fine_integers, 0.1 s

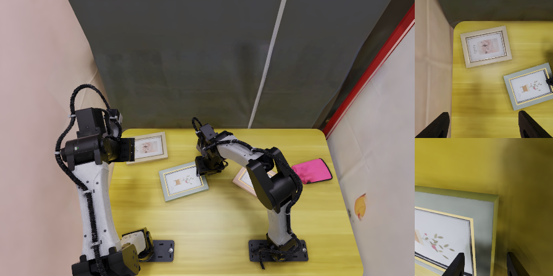R 283 30 21, -9 33 -94, 28 -90 -34, 43. L 258 279 272, 48 0 -88, 1 -100 0, 70. Camera -108 13 966, 51 0 -86, 0 -100 0
28315,3046,2068,-27650,-4206,594,4310,25766,27892,27243,-30432,-131,-7737,7018

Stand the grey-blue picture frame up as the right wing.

28295,2922,2368,-27650,-4210,596,4406,25892,27900,27393,-30367,-26,-7846,7010
